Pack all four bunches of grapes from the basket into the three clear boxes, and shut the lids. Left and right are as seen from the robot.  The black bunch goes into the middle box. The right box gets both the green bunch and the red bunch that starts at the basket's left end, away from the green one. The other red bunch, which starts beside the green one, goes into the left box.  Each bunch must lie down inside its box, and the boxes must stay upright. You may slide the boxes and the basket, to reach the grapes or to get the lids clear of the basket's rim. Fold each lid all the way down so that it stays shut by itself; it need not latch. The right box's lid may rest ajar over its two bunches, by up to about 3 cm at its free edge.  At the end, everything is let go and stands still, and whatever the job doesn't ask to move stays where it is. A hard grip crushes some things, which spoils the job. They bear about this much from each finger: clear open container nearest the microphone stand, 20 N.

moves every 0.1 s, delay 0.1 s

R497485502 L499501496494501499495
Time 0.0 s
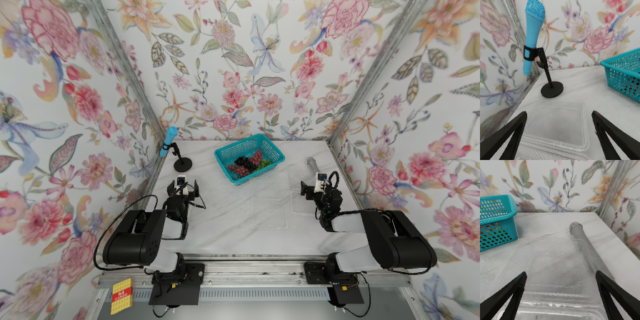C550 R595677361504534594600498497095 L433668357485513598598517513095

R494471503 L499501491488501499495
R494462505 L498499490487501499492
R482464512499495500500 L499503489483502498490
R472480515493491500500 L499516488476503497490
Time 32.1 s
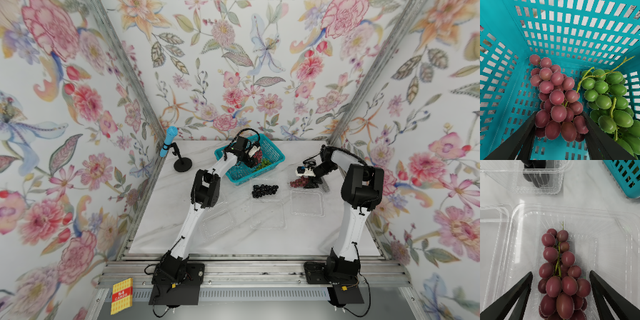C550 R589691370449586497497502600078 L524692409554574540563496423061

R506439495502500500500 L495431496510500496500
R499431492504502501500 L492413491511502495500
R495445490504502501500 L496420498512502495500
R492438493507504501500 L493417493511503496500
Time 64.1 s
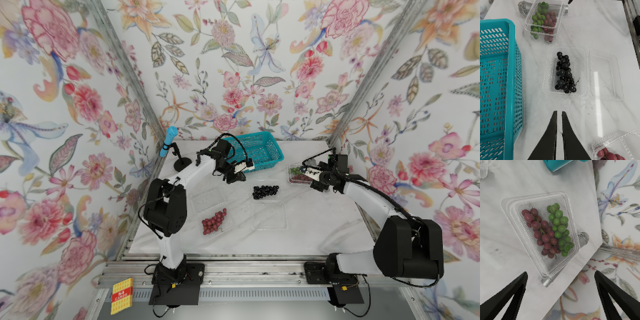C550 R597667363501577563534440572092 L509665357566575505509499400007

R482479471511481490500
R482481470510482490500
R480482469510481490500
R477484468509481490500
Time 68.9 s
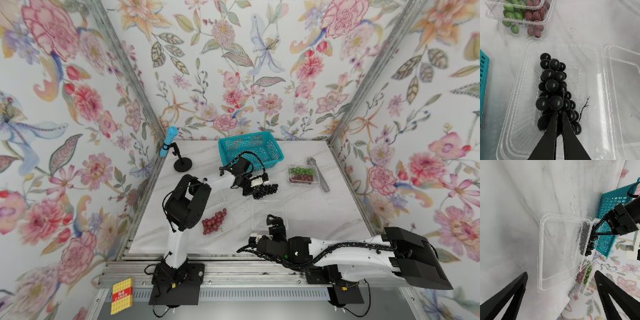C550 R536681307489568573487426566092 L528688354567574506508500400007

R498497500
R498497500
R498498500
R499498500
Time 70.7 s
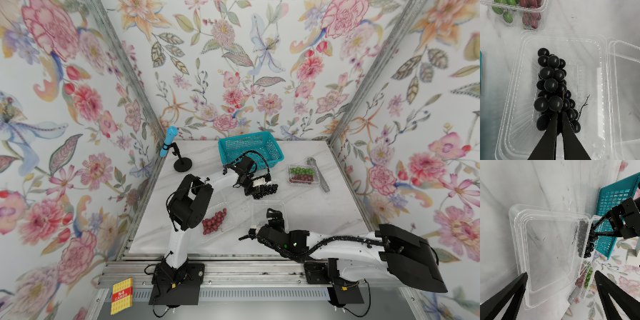C550 R537684315489566574490425565092 L528689353559581505509499400007

R497466499499497499500 L497504501
R500479498498497498500 L498503500
R504496497497497496500 L498503500
R506523498497498494500 L498503499
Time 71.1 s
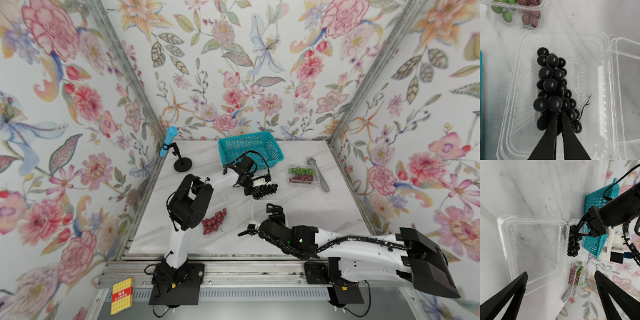C550 R534672316486565575492424564092 L527689354558582505508501400007

R504539500497498495500 L498502499
R502540500498498496500 L499502499
R501530509499498498500 L499502499
R497513520 L499502499
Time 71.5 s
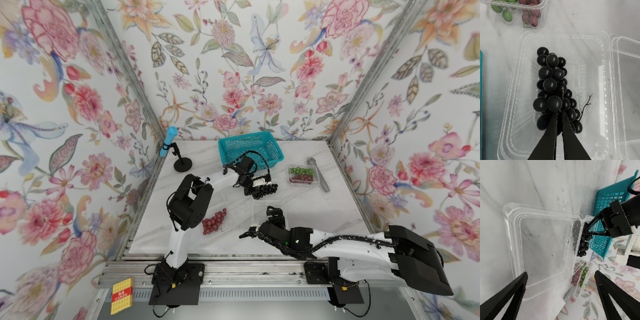C550 R537679316489567574487426566092 L527689354557582506508501400007

R495491517504498503500 L500498499
R496477505505497501500 L502494500
R495469496506496500500 L503491500
R496453502507497501500 L500470500
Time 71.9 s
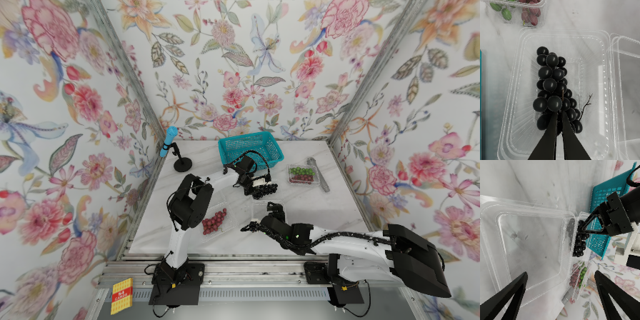C550 R537678321488564576490424564092 L527689354556582505508500400007

R499446509508498500500 L497448499
R503454516504499497500 L486442503501500497500
R504465521500499495500 L477439508504501494500
R506475525496499493500 L469440512506501493500
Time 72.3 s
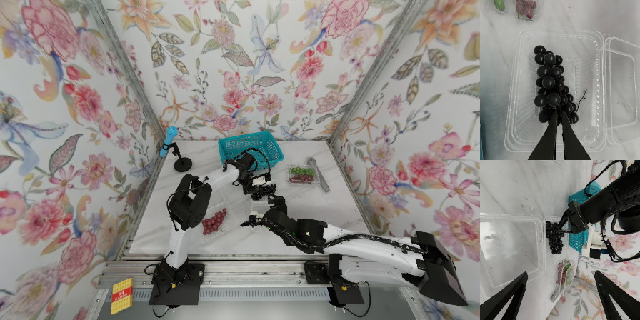C550 R535660324484558580494419558092 L523685352551586500509494401007

R502489516495497494500 L477446513507501492500
R498501506495495494500 L481446511508502491500
R497511498495495495500 L481445509508504490500
R496512497496496495500 L477441510508504489500
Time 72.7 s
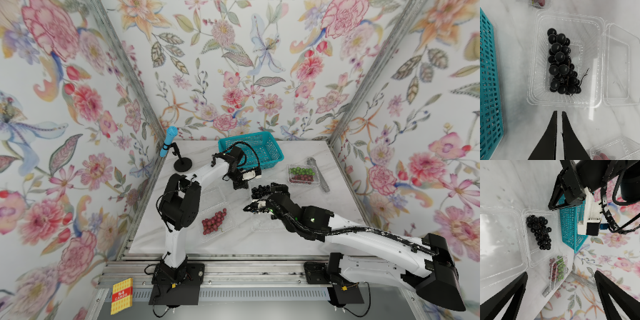C550 R537652330487559580493419559092 L511679354548588499512493401007

R495509498497496497500 L482444512509503489500
R495502511496497498500 L480446509509503489500
R496494523494498498500 L478449503509504490500
R497486533494498499500 L473448501509504490500
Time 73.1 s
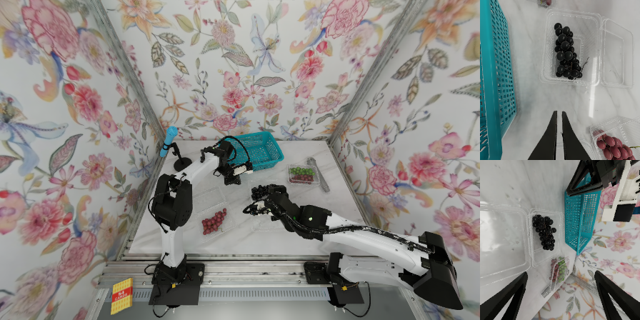C550 R537654331488563577488422562092 L501673357549587499512493401007

R496488525495498500500 L479451503510503490500
R498496523494499502500 L478455499510503490500
R499503525492501503500 L477459494509504491500
R500504532492503505500 L471462490509504491500
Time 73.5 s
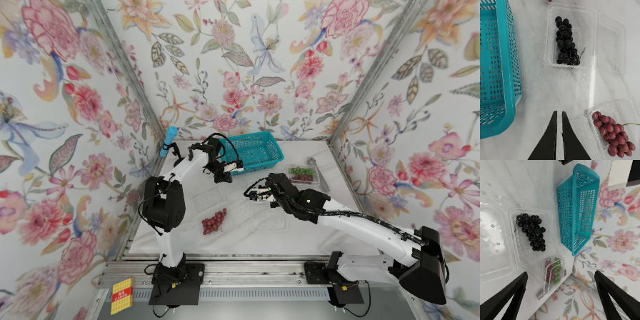C550 R537650341488566574491425565092 L491668356550586500511493401007

R500503526494503505500 L477467491508503492500
R499507526494504508500 L479471486508501492500
R500511530493506509500 L481474482508499492500
R500513534492508511500 L480474479508498492500
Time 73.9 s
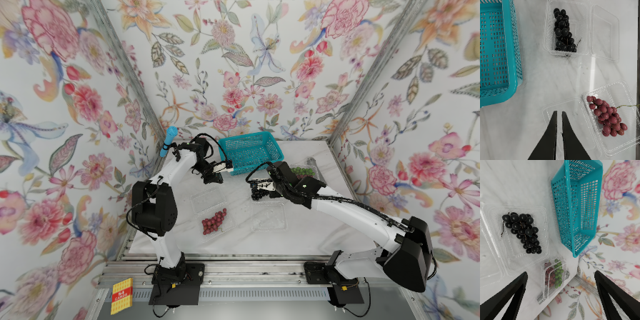C550 R538651351490570570499429571092 L480665352551586500512493401007

R501517535492510512500 L482473480509490493500
R499520531493510513500 L487474480510484493500
R498523527494510513500 L493478475510478494500
R498524525496510513500 L495478477511474495500
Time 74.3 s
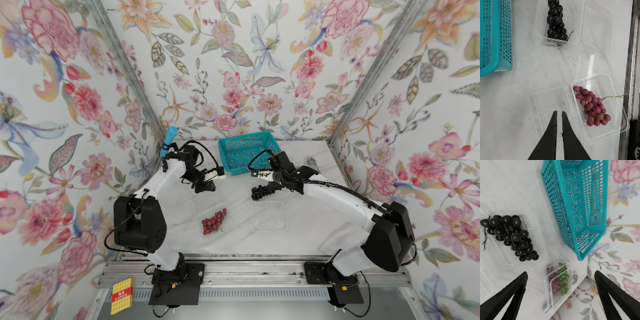C550 R540657361492576565512436576092 L472665341551586503521491403007

R497523522497509513500 L498481478511471496500
R496521520499509512500 L501483477511470496500
R495515514500506510500 L504483490510478496500
R496517510500505508500 L506483492510477496500
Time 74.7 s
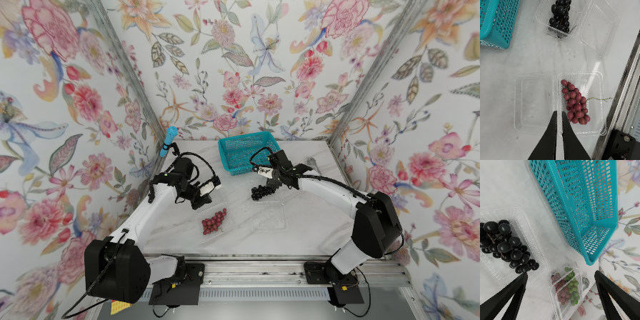C550 R541664367492578562524441577092 L470665327546587517545493411007

R498522507500504507500 L506485493509475496500
R499522505500504505500 L506487494509480496500
R500523503499503504500 L505483495510479495500
R499517503499503504500 L505484498510478495500
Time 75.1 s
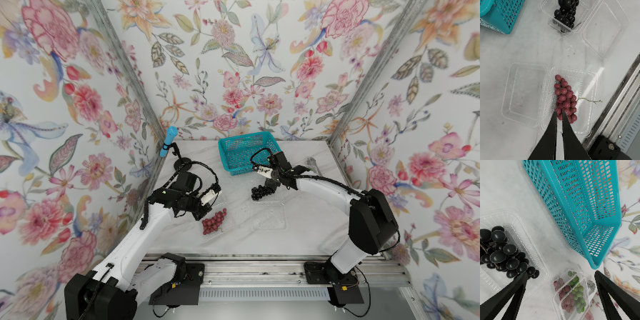C550 R541668369490577563530442576092 L470665320540588525560496420007

R500514503500502504500 L506486494509479495500
R500513502500502503500 L505484500509484494500
R500513501 L504483504509485494500
R500511500 L504486503508486494500
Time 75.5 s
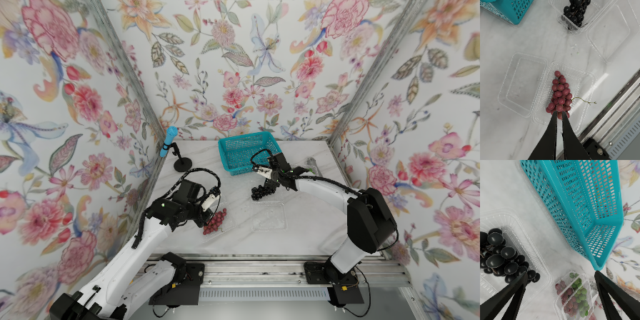C550 R541670370489576564532442575092 L471665315533589532572498430007

R500510500 L506486501508488494500
R500510500 L505485501509488494500
R500511500 L505485501508489494500
R501510499 L505486500508489494500
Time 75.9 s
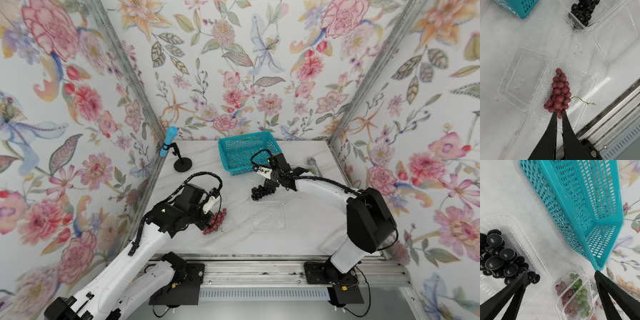C550 R541670370489576564533442575092 L471665313529589535577500436007

R501506499 L505487500508489493500
L505487502508491493500
R499499501 L505486505507493493500
L505485508507495493500
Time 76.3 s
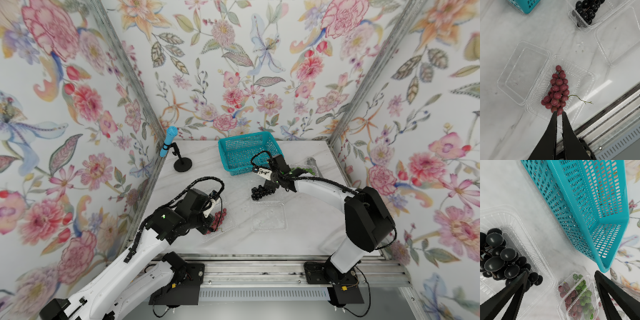C550 R541673370489577563534443575092 L471666310525589538582501443007

L506485508508497492500
L508485509508499492500
L508485509508499492500
L508486508507499493500
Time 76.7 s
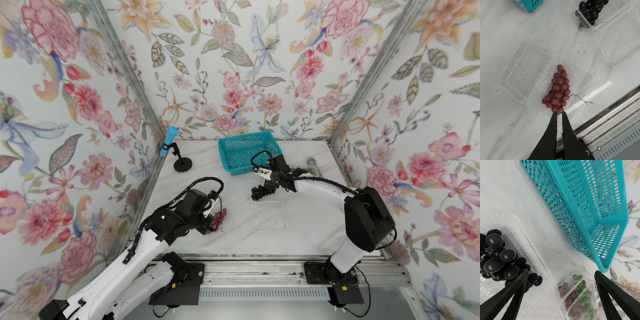C550 R541673370489577563534443575092 L471665310525588539583501445007

L507489507506499495500
L505493505504500496500
L503496503502501498500
L502499501
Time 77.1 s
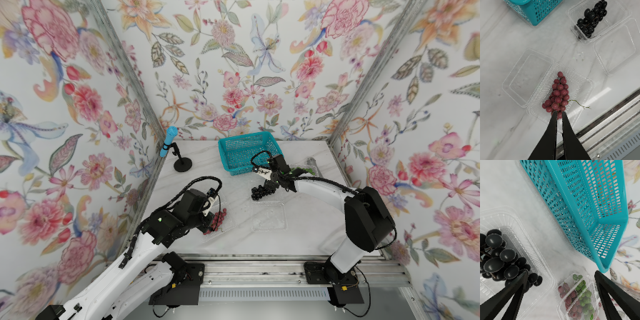C550 R541673370489577563534443575092 L472662312528585545584500446007

hold
hold
hold
R502488491
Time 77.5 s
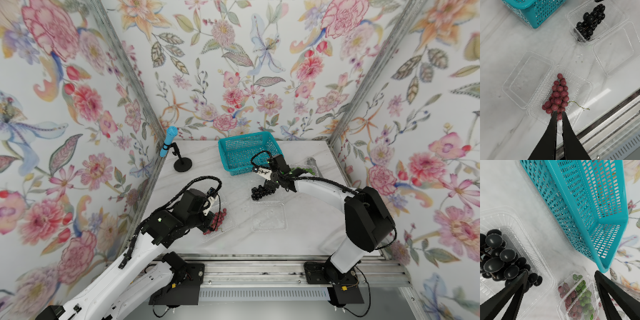C550 R541673370489577563534443575092 L472662313529584545584500446007

R503476481
R504470477
R502468467502497498500
R498475458504495496500
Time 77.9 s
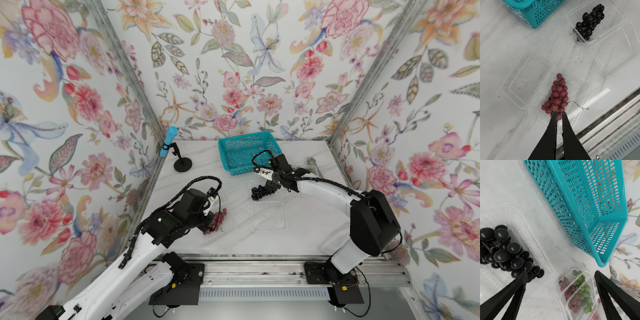C550 R542669367489577563534444575092 L473662312530584545584500446007

R499486457503494494500
R500492456503494493500
R501493458504494492500
R502492460505494492500
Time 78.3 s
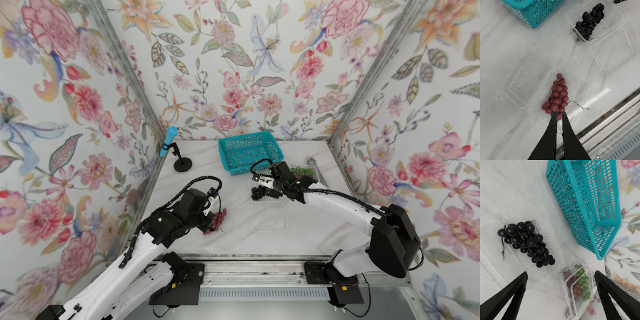C550 R540665353487576563526441576092 L473662312530584545584500445007

R501492458506493492500
R502492458507494492500
R502493460506494492500
R503493461506495492500 L511502509500505501500
